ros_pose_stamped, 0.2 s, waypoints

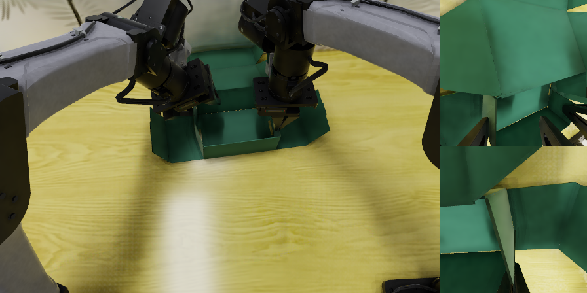R 316 -65 53, -19 1 -98, 0 -100 -1, 2. L 354 73 70, 11 -47 -87, 8 -87 48, 55. Camera 5 65 635, 42 -3 -91, -5 -100 1
right_pose: {position: {x: 0.3161, y: -0.0650, z: 0.0527}, orientation: {x: -0.995, y: 0.002, z: 0.097, w: 0.007}}
right_gripper: {position: 0.0020}
left_pose: {position: {x: 0.3541, y: 0.0733, z: 0.0704}, orientation: {x: 0.966, y: 0.054, z: 0.043, w: 0.247}}
left_gripper: {position: 0.0553}

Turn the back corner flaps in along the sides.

right_pose: {position: {x: 0.3101, y: -0.0690, z: 0.0476}, orientation: {x: -0.994, y: 0.003, z: 0.108, w: -0.005}}
right_gripper: {position: 0.0000}
left_pose: {position: {x: 0.3526, y: 0.0721, z: 0.0723}, orientation: {x: 0.966, y: 0.048, z: 0.047, w: 0.250}}
left_gripper: {position: 0.0557}
